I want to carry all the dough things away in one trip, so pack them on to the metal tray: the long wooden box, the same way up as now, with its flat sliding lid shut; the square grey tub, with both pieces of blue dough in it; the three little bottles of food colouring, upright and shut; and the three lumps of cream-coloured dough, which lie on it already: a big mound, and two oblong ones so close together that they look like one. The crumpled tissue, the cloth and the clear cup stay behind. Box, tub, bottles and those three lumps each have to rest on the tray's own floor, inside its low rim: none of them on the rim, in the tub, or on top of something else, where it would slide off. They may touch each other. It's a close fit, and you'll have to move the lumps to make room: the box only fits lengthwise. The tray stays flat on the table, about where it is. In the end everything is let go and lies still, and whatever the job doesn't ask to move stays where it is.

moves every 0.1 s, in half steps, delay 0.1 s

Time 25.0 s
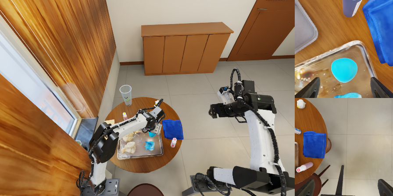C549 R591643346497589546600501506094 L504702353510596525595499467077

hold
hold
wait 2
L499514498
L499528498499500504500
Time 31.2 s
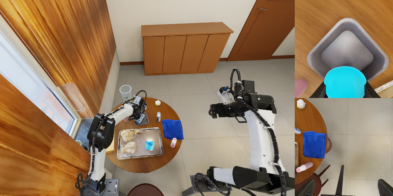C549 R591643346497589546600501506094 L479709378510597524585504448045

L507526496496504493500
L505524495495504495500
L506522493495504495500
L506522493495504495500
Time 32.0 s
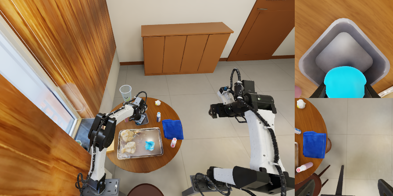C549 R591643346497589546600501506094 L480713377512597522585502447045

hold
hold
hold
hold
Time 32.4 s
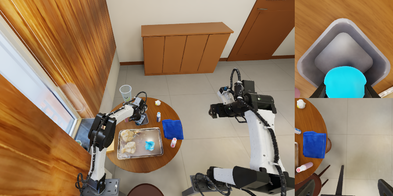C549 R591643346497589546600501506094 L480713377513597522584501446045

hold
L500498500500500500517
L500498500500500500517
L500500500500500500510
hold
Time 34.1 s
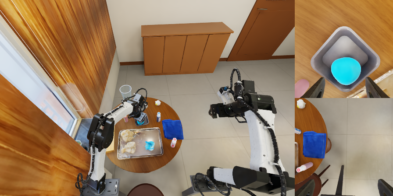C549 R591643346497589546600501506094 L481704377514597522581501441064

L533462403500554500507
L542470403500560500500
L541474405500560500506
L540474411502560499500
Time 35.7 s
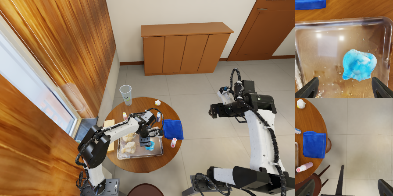C549 R591643346497589546600501506094 L497705335522598499499499400081

L512482470502516494500
L511486474502512494500
L508490475502512494500
L510492476502512494500
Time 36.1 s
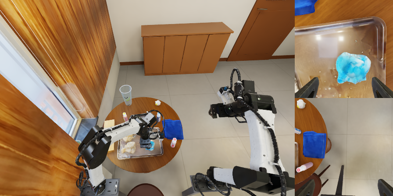C549 R591643346497589546600501506094 L497706333522598497493499400081

L512492476504512493500
L512490478504510493500
L511486482502508494500
L511478488502506492500
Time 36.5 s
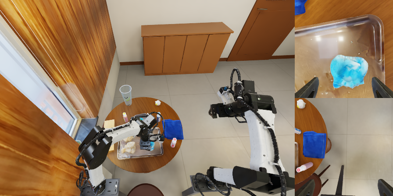C549 R591643346497589546600501506094 L498708331522598497490499401081

L511476490502504492500
L511476490502504494500
L509478490502502494500
L509478490502502494500
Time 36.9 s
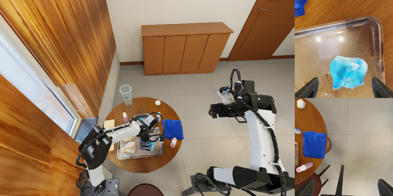C549 R591643346497589546600501506094 L498708331523597497489499401081

L506482491
L502490494
L497500495
L497504497
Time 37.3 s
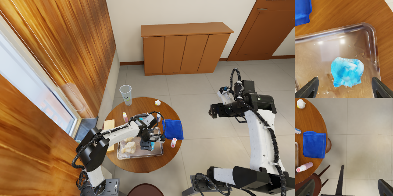C549 R591643346497589546600501506094 L500705330526597498488501401081

L497506497
L497504497
L497504497
L498504499
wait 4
L499518498
L497532495
L499548496
L505554503
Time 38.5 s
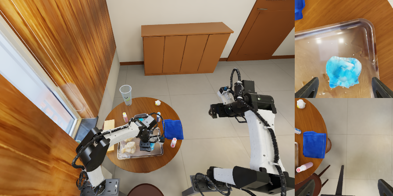C549 R591643346497589546600501506094 L498708328524597496488499401081

L510540509
L510530509
L510520509502500499495
L506516508500500500495
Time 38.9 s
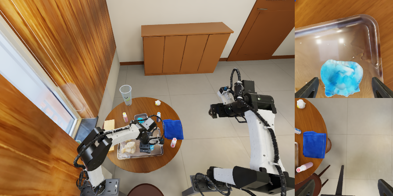C549 R591643346497589546600501506094 L498711329525597497488500401079

L505516505499500502495
L503516503499500502495
L503514503499500502495
L503506505500500500495
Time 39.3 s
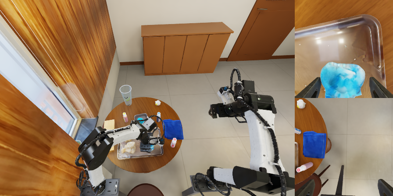C549 R591643346497589546600501506094 L499713329525597497487500401072

L501502502500500500495
L501500502500500500495
L501498502500500500495
L501498502500500500495
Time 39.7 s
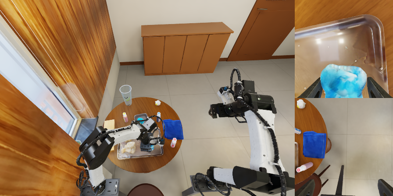C549 R591643346497589546600501506094 L499714329525597497487500401065

L499498502500500500495
L501498502500500500495
L501498502500500500495
L501498502500500500495
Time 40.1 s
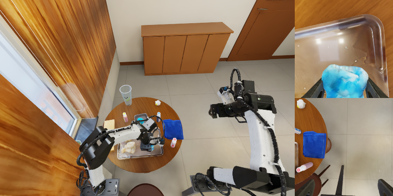C549 R591643346497589546600501506094 L499714329525597497487500401058

L501498502500500500495
L501498502502500499495
L501498502502500499495
L501498502501500498495
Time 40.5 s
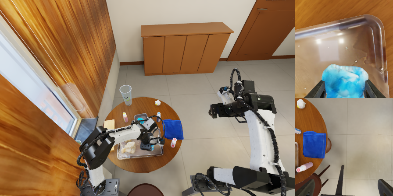C549 R591643346497589546600501506094 L499714329525597497487500401054

L499498502500500500495
L499498502500498500495
L500482500500498500508
L499466502
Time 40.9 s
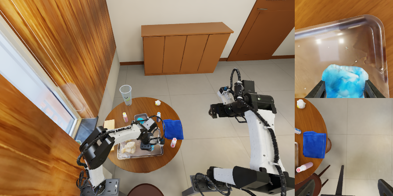C549 R591643346497589546600501506094 L499714329525597497487500401054

L500444506502496499500
L494428507500494500500
L485428527499480502500
L477430548499466502500
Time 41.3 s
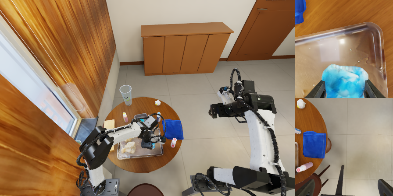C549 R591643346497589546600501506094 L501708331526597497488500401054

L470442567500456500500
L461456577499448502500
L459472578497446505500
L463486577496446507500
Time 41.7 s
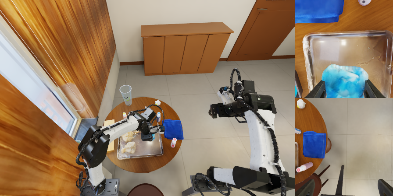C549 R591643346497589546600501506094 L499699344529596505510502401054

L463498579494444509500
L461504579494444509500
L460502581496442507500
L462500583498442508500
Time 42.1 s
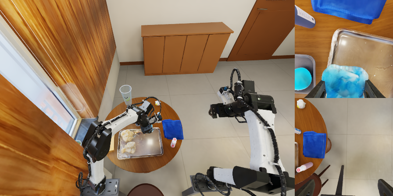C549 R591643346497589546600501506094 L497699357527596510535500406054

L462502583498442508500
L462502583498442508500
L460508583496442507500
L458510582496442507500
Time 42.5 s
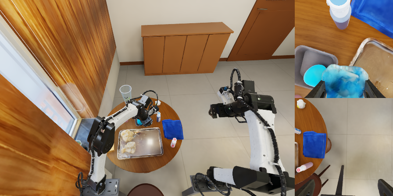C549 R591643346497589546600501506094 L495699370525596516558499418054

L458514582496442507500
L458518576496444507500
L462514552498456508500
L465522540498464508500
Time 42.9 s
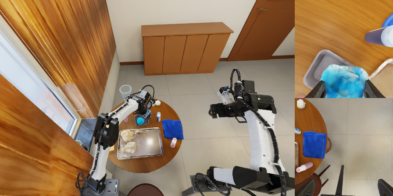C549 R591643346497589546600501506094 L492701383521596521576498435054

L467526533498468508500
L472528536498472508500
L471524532500476508500
L474522522500482508500
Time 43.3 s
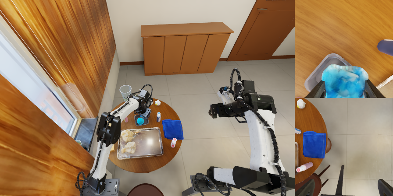C549 R591643346497589546600501506094 L491705386518596520582497443054

L474518512502486507500
L478518513502490507500
L479524511502492507500
L479528511502492507500
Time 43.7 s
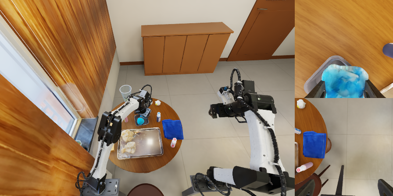C549 R591643346497589546600501506094 L491706386517596520584497445054

L479534511502492507500
L479536511502492507500
L477530510502492507500
L479524511502492507500
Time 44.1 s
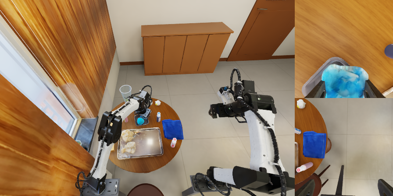C549 R591643346497589546600501506094 L491708387517596520584497445054

L479520511502494507500
L479518511502494507500
L477518510502494507500
L480516507502494507500
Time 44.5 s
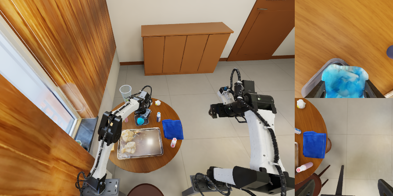C549 R591643346497589546600501506094 L490709387516596521584498446054

L484512504501496504500
L493506502
L496504499
L497504497
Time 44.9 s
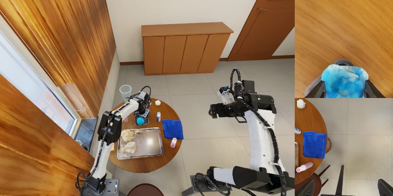C549 R591643346497589546600501506094 L488710388514596522585500448054

L499504498
hold
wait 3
L499500498499500502523
L499500498499500502523
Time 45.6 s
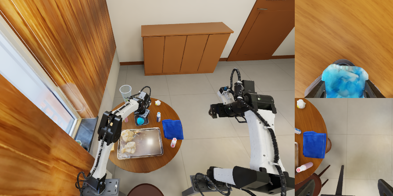C549 R591643346497589546600501506094 L488711388514597522585500448064

L501498498500500500513
hold
hold
hold
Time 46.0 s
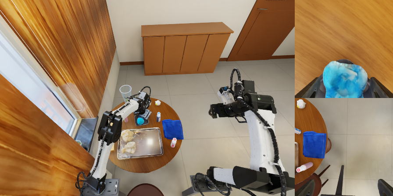C549 R591643346497589546600501506094 L488711388513597522585500448076

L501488496
L501480496
L501466496
L501454498
L502430501
L505410503
L494416490501490498500
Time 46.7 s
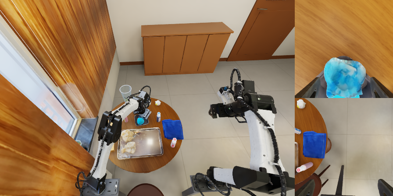C549 R591643346497589546600501506094 L488707388513597522585500448076

L482430473496478501500
L469446453493466502500
L461442444495456503500
L458438439496452501507
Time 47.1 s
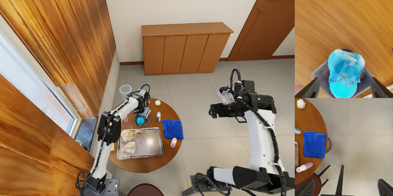C549 R591643346497589546600501506094 L484705383508598517592500460076

L459438442498448499507
L459446442498448499507
L458454439496446499500
L458458439496446499505
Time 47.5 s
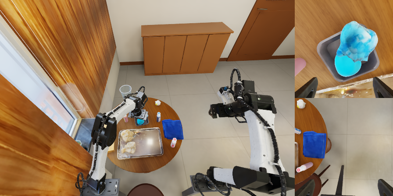C549 R591643346497589546600501506094 L478702374502599514599500484086

L457458441496446499500
L455458441496446499506
L453460440494446498500
L452462440494446498500
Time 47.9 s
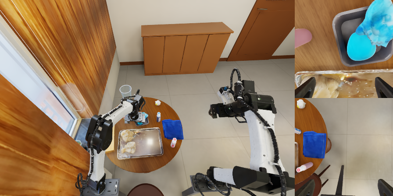C549 R591643346497589546600501506094 L472702366499600509600500509093

L452464438495446497500
L453468436493446496500
L458468438493448494500
L473468454497460495500
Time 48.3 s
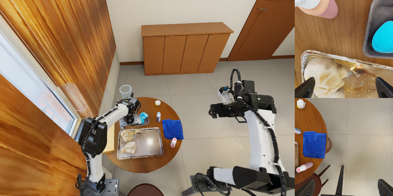C549 R591643346497589546600501506094 L465702358497600504594502535093

L478472457496466493500
L483476461496470491500
L484478459496472491500
L488476466498476491500
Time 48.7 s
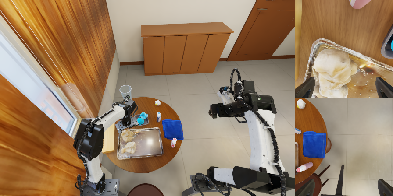C549 R591643346497589546600501506094 L460702352496600500587503550093

L498478477501484490500
L503482482503490490500
L504488486503494490500
L506490491504494491500
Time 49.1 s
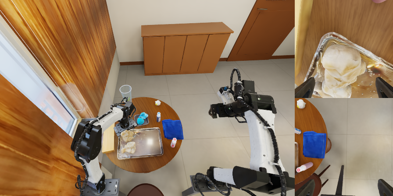C549 R591643346497589546600501506094 L459704349496600497583505556093

L507488498506494491500
L508484500506496491500
L508478502506498491500
L508476502506498491500
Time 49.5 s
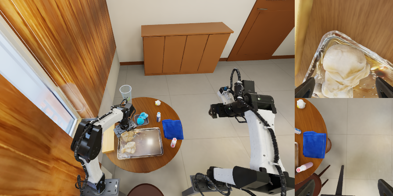C549 R591643346497589546600501506094 L459705349496600497582505557093

L508476500506500491500
L509476498506500491500
L509476498506500491500
L508478500506500493500
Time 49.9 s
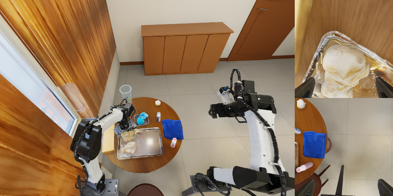C549 R591643346497589546600501506094 L459704349498600498582503557093

L506484502503500495500
L504494499
hold
hold
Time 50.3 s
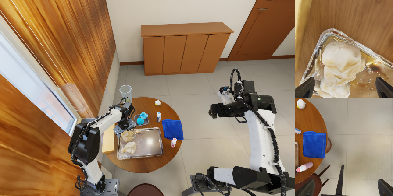C549 R591643346497589546600501506094 L460703349500600500582500557093

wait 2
L498512501
L497526503501498502500
L497542503
L497554503
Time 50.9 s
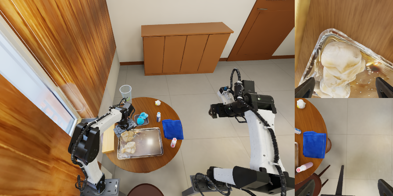C549 R591643346497589546600501506094 L460704348500600500582500558093

L498558506
L498562508
L498552508
L498542506
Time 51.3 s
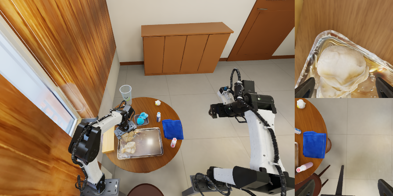C549 R591643346497589546600501506094 L460710348501600501581498558093

L497530503
L496526501
L494528498495500505500
L495528497495500505500
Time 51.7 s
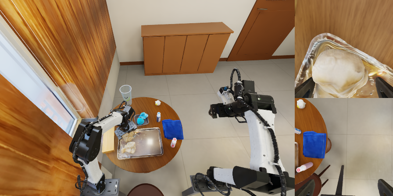C549 R591643346497589546600501506094 L460711349502600503581497558093

L495524497495500505500
L495514497
L496504501499500502495
L498500501501500502495
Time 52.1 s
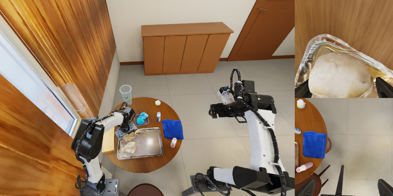C549 R591643346497589546600501506094 L460713349501600500581500558091

L498500501501500502494
L496500499499500502494
L496500499499500502494
L498500499499500502494
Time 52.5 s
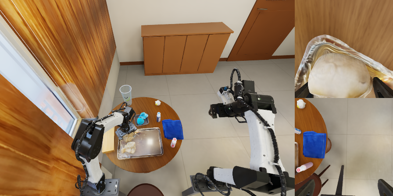C549 R591643346497589546600501506094 L460713349500600500581499558082

L498500499499500502494
L496500499499500502494
L496500499499500502494
L498500499499500502494
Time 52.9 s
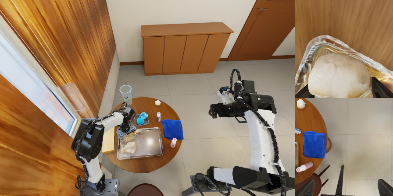C549 R591643346497589546600501506094 L460714349500600500581500558076

L498500499499500502494
L498500499500500500494
L498500499500500500494
L498500499500500500495
